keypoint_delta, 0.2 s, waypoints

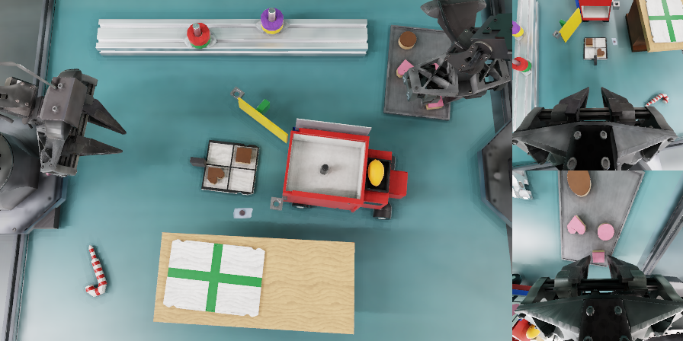R 287 775 309, 0 100 0, 99 0 11, 37. L -250 696 214, 66 75 -9, -13 0 -99, 26. Camera 796, -4 97 23, 100 4 0

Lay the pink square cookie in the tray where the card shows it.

R500500500525500503475500497 L500500500499500496501500504
